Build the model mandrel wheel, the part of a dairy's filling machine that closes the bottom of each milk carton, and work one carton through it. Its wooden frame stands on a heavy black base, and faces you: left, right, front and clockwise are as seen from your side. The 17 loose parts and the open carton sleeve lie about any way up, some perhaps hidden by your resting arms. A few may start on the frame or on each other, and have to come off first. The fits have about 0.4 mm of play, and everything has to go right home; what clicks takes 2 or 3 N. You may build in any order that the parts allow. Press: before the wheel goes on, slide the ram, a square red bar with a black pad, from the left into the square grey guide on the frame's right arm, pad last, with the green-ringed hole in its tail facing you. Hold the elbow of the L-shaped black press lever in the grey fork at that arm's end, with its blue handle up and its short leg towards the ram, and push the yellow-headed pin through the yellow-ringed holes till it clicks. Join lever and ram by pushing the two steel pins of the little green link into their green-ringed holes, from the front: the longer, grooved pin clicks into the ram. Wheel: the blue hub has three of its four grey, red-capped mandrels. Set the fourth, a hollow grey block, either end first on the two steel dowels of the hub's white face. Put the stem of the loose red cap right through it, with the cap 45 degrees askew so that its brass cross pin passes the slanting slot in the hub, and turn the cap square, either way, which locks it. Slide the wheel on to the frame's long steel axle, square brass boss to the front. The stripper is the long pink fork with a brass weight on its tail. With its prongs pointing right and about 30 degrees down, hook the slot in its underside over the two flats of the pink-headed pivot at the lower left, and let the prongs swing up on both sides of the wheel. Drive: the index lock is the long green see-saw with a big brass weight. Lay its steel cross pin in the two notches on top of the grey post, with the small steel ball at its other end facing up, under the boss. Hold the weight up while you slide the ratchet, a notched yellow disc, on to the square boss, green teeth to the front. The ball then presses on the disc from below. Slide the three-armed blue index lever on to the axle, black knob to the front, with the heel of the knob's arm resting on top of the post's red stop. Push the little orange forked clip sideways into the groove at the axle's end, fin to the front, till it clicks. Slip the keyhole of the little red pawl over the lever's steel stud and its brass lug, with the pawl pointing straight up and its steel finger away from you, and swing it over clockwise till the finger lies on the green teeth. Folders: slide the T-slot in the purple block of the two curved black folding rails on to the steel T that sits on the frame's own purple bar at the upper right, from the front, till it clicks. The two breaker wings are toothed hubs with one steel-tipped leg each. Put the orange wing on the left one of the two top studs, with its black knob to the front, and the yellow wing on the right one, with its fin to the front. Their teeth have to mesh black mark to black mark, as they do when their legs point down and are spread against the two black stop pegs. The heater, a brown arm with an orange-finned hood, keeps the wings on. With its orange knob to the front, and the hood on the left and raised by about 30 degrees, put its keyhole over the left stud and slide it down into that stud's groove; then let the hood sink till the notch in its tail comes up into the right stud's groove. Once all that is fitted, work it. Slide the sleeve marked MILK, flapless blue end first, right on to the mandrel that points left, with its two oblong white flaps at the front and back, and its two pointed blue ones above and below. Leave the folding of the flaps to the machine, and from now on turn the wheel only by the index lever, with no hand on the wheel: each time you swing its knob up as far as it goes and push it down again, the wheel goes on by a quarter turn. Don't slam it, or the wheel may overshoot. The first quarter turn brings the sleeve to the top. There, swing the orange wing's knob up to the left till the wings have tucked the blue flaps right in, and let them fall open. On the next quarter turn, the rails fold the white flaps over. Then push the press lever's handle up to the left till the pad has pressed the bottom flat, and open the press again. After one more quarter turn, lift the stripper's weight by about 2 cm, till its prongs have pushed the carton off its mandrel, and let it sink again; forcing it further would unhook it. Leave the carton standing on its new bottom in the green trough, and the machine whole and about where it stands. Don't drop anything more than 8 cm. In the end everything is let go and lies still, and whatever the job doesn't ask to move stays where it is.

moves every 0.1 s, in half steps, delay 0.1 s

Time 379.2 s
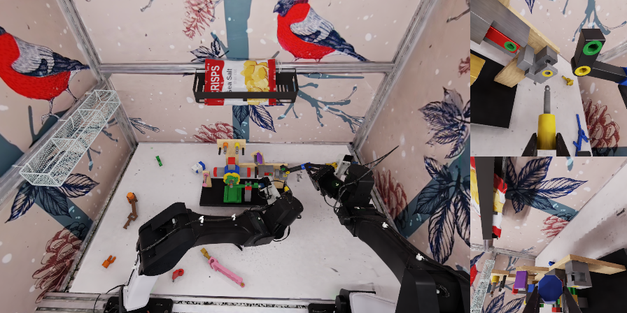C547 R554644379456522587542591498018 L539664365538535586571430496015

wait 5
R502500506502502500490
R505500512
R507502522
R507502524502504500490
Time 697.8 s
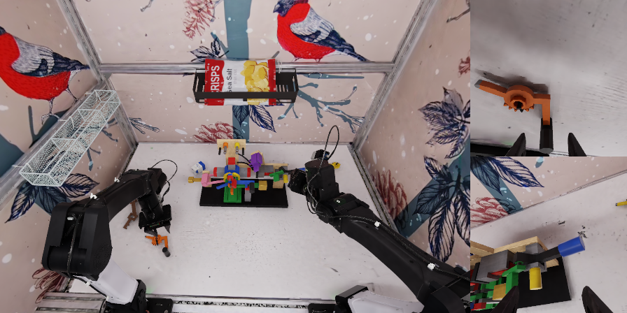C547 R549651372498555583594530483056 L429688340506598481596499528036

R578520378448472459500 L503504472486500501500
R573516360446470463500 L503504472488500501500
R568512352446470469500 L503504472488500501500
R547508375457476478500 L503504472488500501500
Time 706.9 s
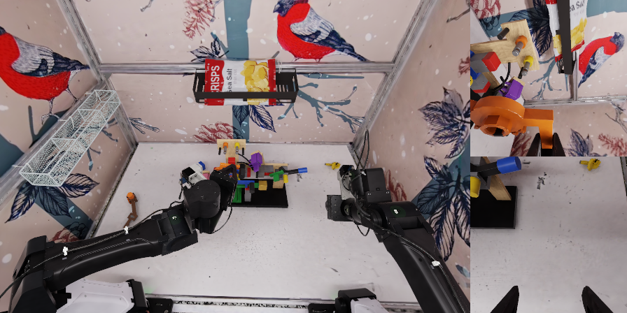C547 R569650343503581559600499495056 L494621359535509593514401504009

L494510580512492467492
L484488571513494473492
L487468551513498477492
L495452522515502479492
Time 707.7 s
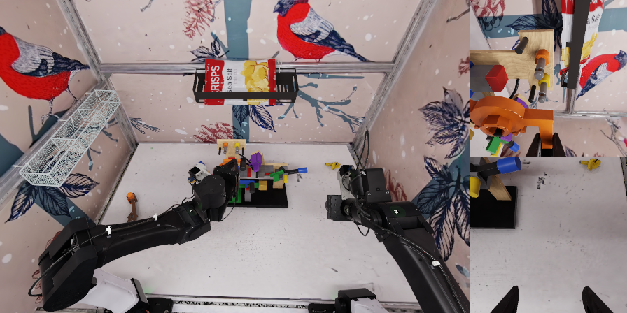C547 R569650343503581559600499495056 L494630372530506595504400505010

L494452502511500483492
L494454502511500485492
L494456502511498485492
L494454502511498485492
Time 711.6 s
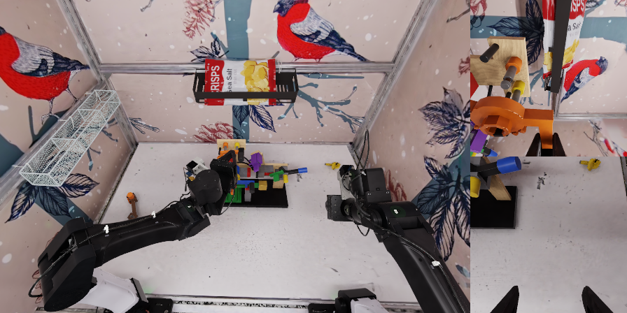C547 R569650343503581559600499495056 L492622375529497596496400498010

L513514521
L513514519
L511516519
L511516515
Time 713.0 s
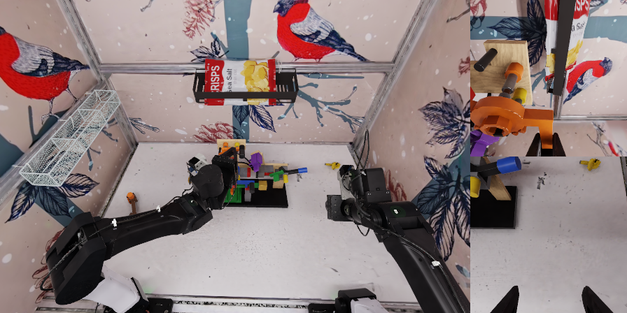C547 R569650343503581559600499495056 L493623379529498596497400499010

hold
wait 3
L502500500
L502500502
L502502504
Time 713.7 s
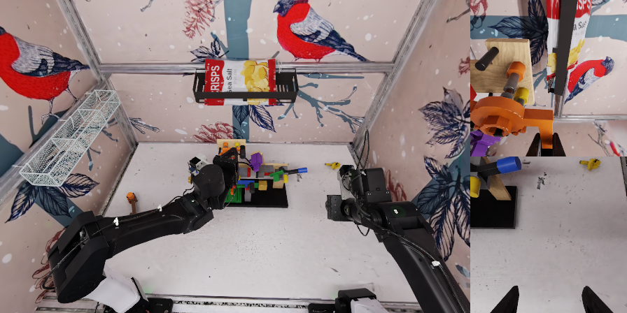C547 R569650343503581559600499495056 L494624379529498596498400499010

L502504504
L500506504
L500504504
L498504502
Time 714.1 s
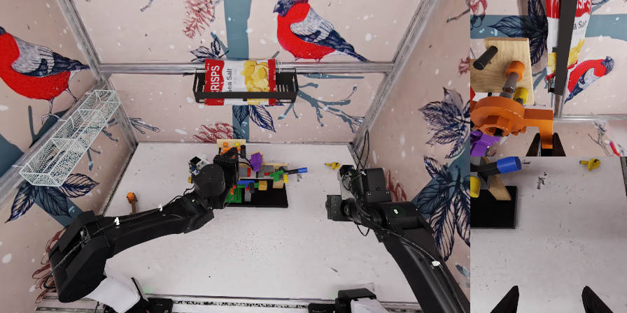C547 R569650343503581559600499495056 L494624380529498596498400499010

L500502502
L500504502
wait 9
L500500502
L500500504
L500500506
L500498506
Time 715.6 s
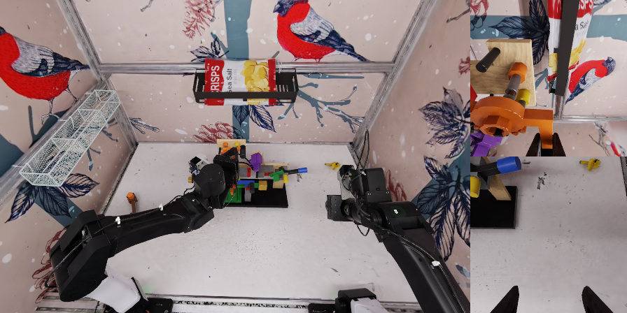C547 R569650343503581559600499495056 L494624380529499596498400499010

L500496506
L502496508
L501496512
L501498516
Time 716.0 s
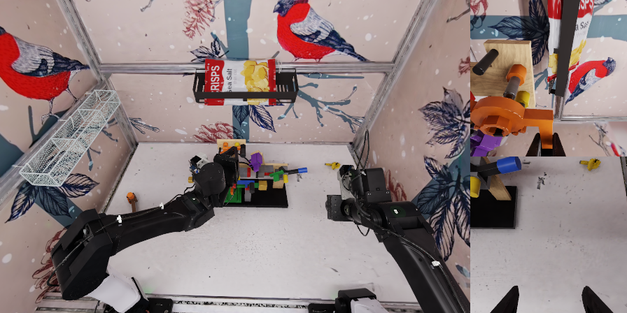C547 R569650343503581559600499495056 L494624381529499596497400499010

L501500518
L501498516
L501498516
L501498516
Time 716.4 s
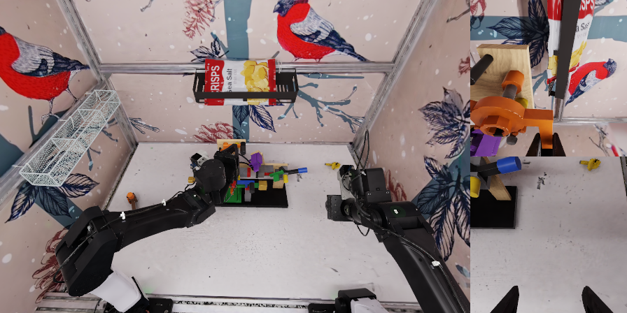C547 R569650343503581559600499495056 L494624384529498596497400499010

L501498514
L501500514
L501500516
L501500514
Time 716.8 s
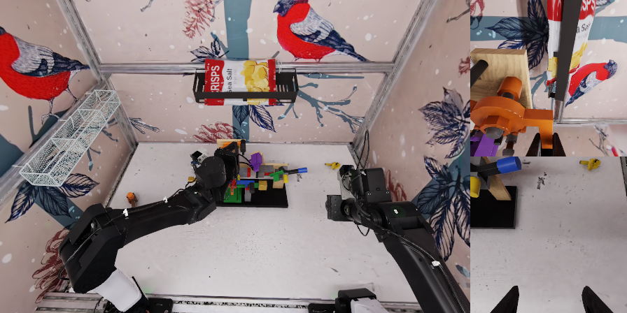C547 R569650343503581559600499495056 L494624387529498596497400499010

L501500512
L500500508
L500500504
hold
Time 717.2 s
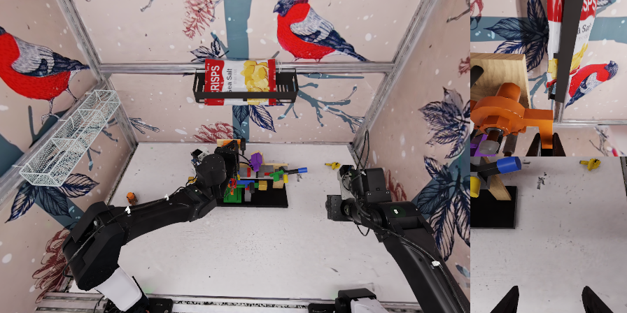C547 R569650343503581559600499495056 L494624388529498596497400499010

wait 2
L500500502502500502514
hold
L500500502500500502517
L500502502500500502506
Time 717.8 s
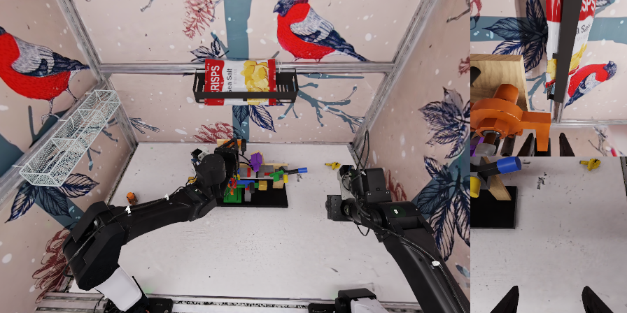C547 R569650343503581559600499495056 L494623389529497596496400498023

L502506500
L502510500
L500510500
L500510500
L502510500
L502510500
L502510500
L500512500
L502510500
L502510500
L500510500
L500510500
L500510500
L500510500
L502510500
L500510500
L500510500
L500508500
L500508500
L500508498
L500508498
L500508500
L500508498
L500508498
L500508500
L500508500
L500508498
L500508498
L500508500
L500508500
L500508498
L500508498
L500508498
L500508500
R507492518498508500500 L500506492
R514484535496516500500 L497502486500498500500
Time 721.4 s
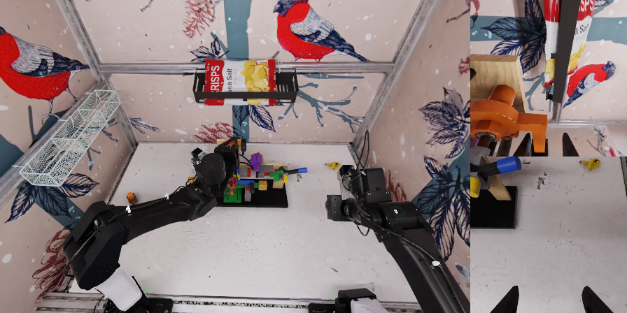C547 R569650343503581559600499495056 L494623389529497596496400498027

R528472581494530498493 L490506468498498502500
R540470614490540499493 L481510453
R553482639490548497489 L475504439496500504507
R560494647490552495493 L469486436498500502507
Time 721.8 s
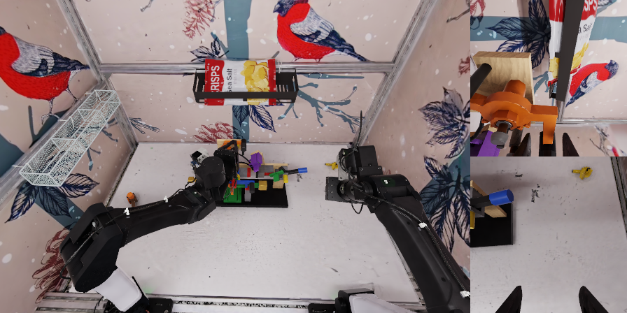C547 R571646357509583555599499484049 L494625386530499595497400499028

R566512643492552494490 L455466446496498504510
R568524643492552492493 L448464455494498506507
R571550632492552492493 L433458451493498510509
R571568626491550490500 L421454444491498513506
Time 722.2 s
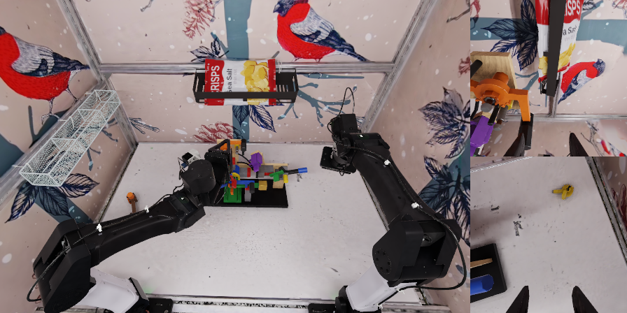C547 R579648384522585547593497463037 L488616378531496595495400498040

R572586614491548490500 L409466447489496527508
R576596608491548488500 L403482451490496543506
R577610596491546488500 L411528475486496569509
R577620586493544486500 L419564492483498591506
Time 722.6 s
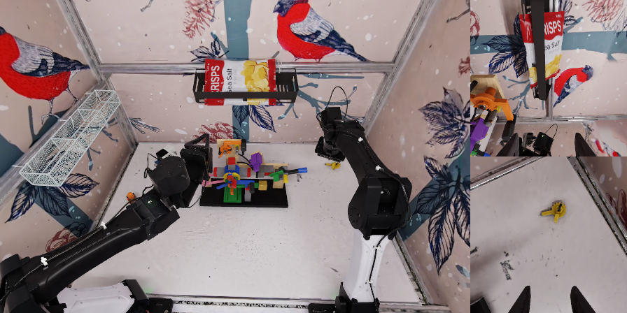C547 R588662406534586538583492444035 L473606370528498596503400498050

R571624564493538488500 L422594502476502607508
R567620551493532488500 L422610500470506614506
R556590527493522490500 L417610486466514614500
R547562514498516492500 L412606473464518614500
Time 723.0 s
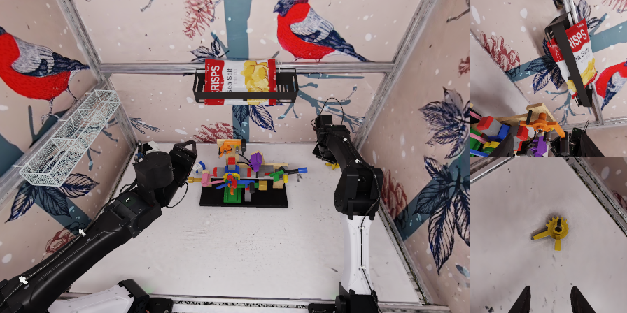C547 R596682418542586529573487433035 L459617372520521596548412509059

R532530502498510492500 L407606455460526610500
R524512501500508494500 L403608443454532609500
R518514497498506494500 L402608423447540603500
R516516495498506494500 L403608407443546597500
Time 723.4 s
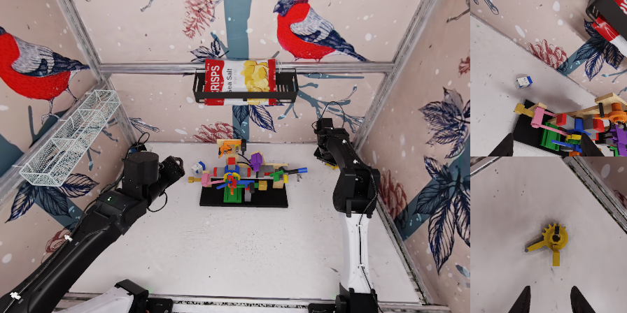C547 R599685420543586528571487431035 L443632369511547588585450517059

R516518495496506494500 L414600392440552583500
R516518493496506494500 L420590384440552573500
R516520491494506494500 L443566401453542553500
R516520491494506494500 L462544420464532536500
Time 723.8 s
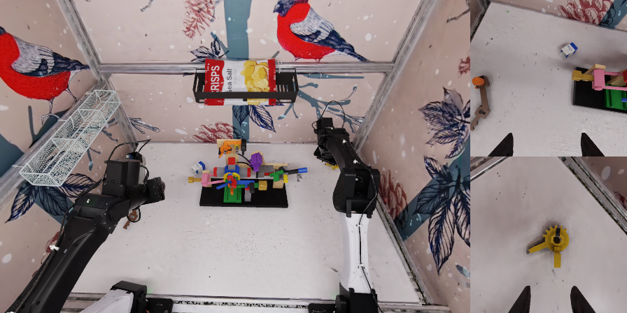C547 R599685420543585529571488430035 L428645357502571570599489508059

R516520491494506494500 L483526445477522519500
R516520491494506494500 L494514464487514511500
R516520491494506494500 L499506476492508506500
R514518491496506496500 L499500482496506504500
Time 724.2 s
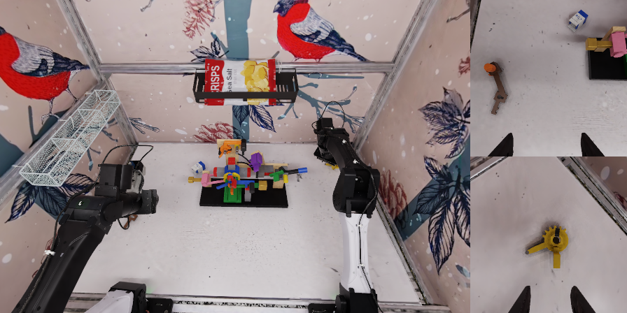C547 R600686420544585528570487430035 L425649350501579562600500498059

R510512493496504496500 L497500484
R506504494 L497498484
R502502496 L497498486
R500502496 L497498486
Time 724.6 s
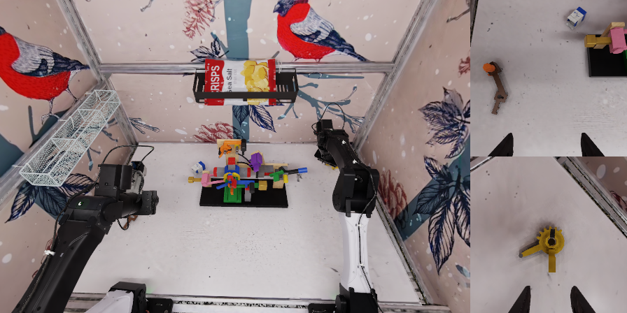C547 R601687420546585527569485429035 L425649350502579561600501496059

R500502496 L497498486
R500502496 L497498486
R500502496 L497498486
R500502496 L497498486
R500504496 L497498488
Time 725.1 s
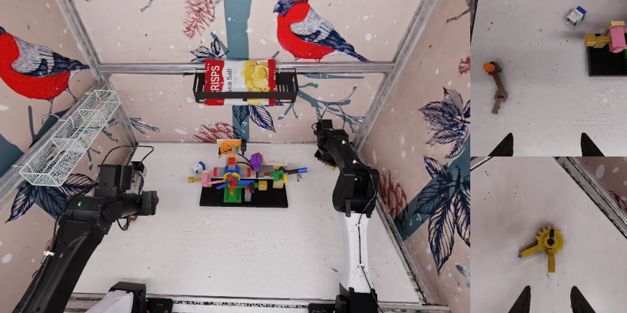C547 R601687419546585526569485429035 L425649349502579561600501496059

R500504496 L498498492
R500504496
R500502496
R500504496
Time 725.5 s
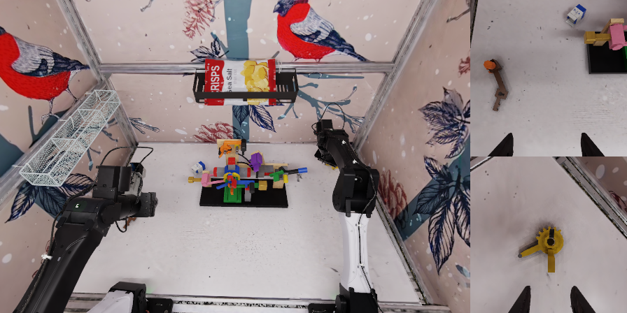C547 R601687419546585526569485429035 L424649348502580560600501496059

R500502498
R500504496
R500502498
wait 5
R502506502
R506512508502498500500
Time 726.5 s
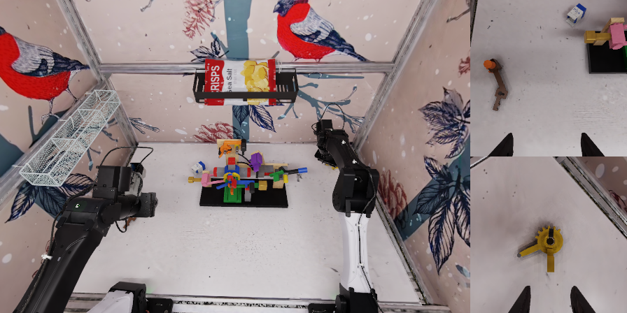C547 R601688419546585526569484429035 L424649348502580560600501496059

R513524511
R517532513
R517538513
R508534508
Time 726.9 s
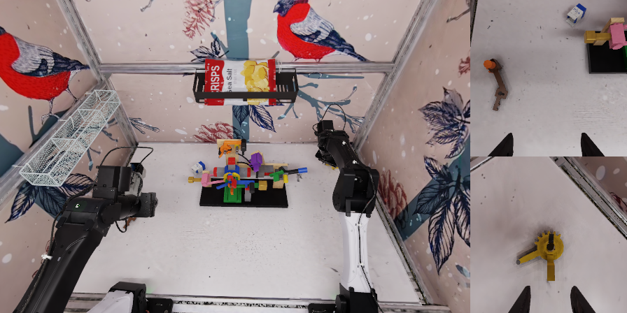C547 R603689421547584527568485428035 L424649348502580560600501496059

R504532506
R502526506
R504526506
R506532504
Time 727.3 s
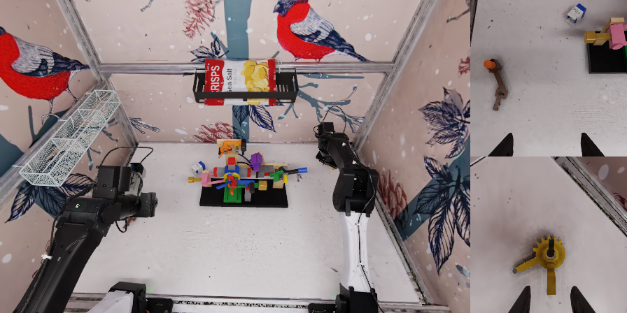C547 R605692422547584527568485428035 L424649348502580560600501496059

R506532502494496500500
R504530500494496502500
R502524502496496502500
R500510502
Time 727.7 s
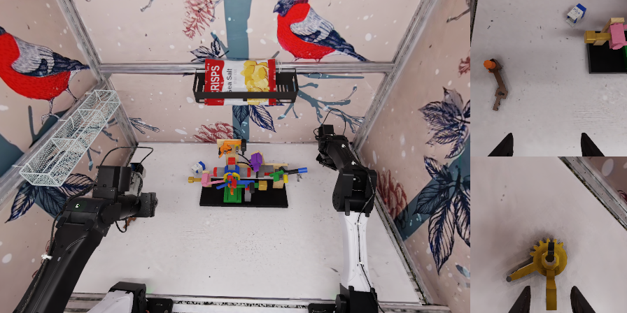C547 R606696422547584525567484428035 L424649348502580560600501496059

hold
R498500504
R498500504
R498500504
R498500504
R496500504
R496500504
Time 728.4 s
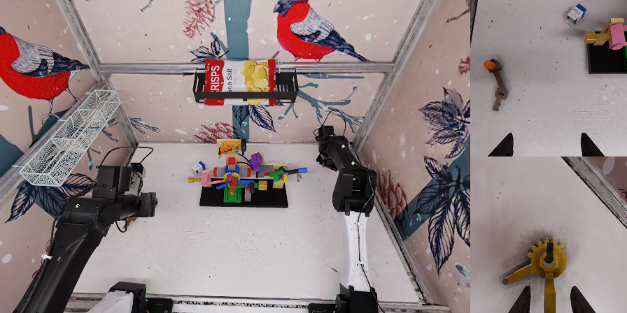C547 R606697422547584525567484428035 L424649348502580560600501496059

R496500502
R496502500
R496502500
R496502500
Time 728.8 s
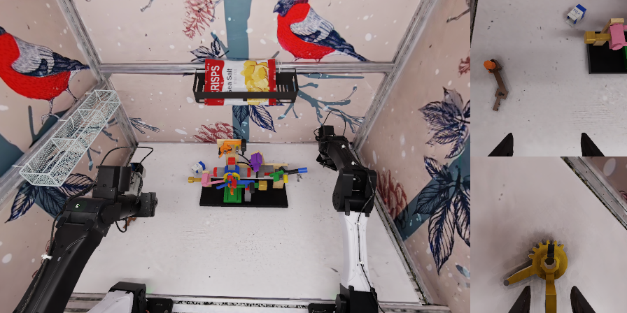C547 R606697422547584526568484428035 L424649348502580561600501496059

R496502500
R496502498
R496502498
R496502498
R496502498
R496502498
R496502498
R496500498
R496496500
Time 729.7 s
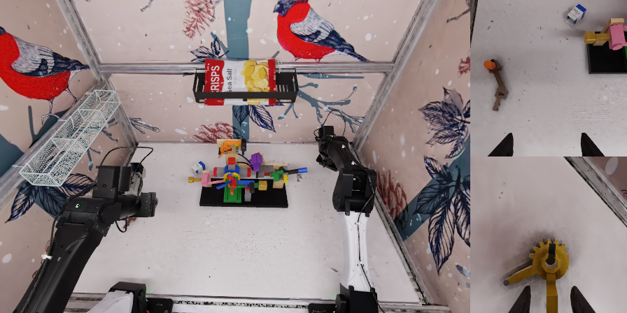C547 R606698422547585525568484429035 L424649348502580561600501496059

R498494502
R498492502
R500492502
R500492502
R500492502
R500492502
R500492502
R500492502
R500492502
R500492502
R500492502
R500492502
R500492502
R500492502
R500492502
R500492502
R500492502
R500492502
R500492502
R500492502
R500492502
R500492502
R500492502
R500492502
R500492502
R500492502
R500492502
R500492502
R500494502
R500494502
R500494500
R500494500
R500494500
R500494500
R500494500
R500494500
R500494500
R500494500
R500494500
R500496500
hold
